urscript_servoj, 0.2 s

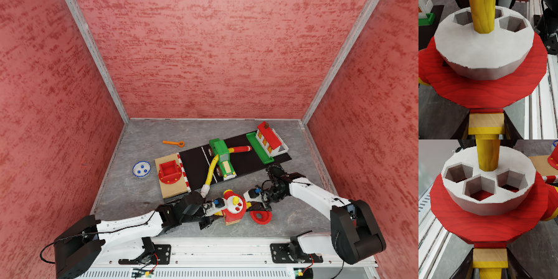R joints 17 79 39 -45 -58 -84, 159 -107 97, -20 82 -54, 97 24 0, 31. L joints -59 64 23 6 13 10, 131 6 99, 20 -80 -56, -97 -25 0, 31. Camera -119 58 886, 63 -1 -78, -1 -100 1
servoj([0.2974, 1.3764, 0.6829, -0.7909, -1.0067, -1.4656]) # right
rq_move(171) # right
servoj([-1.0318, 1.1125, 0.4017, 0.1012, 0.2297, 0.1661]) # left
rq_move(170) # left

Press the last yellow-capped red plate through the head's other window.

servoj([0.2926, 1.4346, 0.7009, -0.8321, -1.0987, -1.5484]) # right
rq_move(255) # right
servoj([-1.0435, 1.1027, 0.3530, 0.2814, 0.2307, 0.1445]) # left
rq_move(255) # left
